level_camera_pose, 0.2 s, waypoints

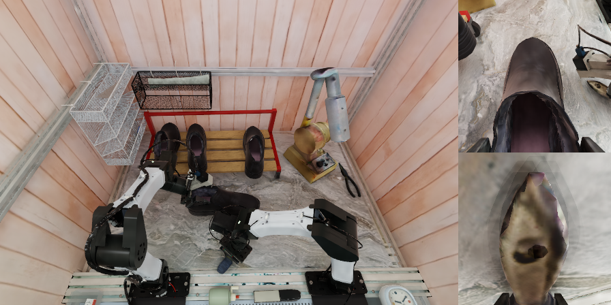R 15 853 203, -19 96 -22, 76 0 -65, 33. L -72 706 384, 84 54 1, 0 1 -100, 68. Camera 871, 1 77 64, 100 -1 0
R504713301481596478576500435033 L482677346584554501500501400068

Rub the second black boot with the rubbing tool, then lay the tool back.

R504713301481596478576500435060 L482677346584554501501501400028
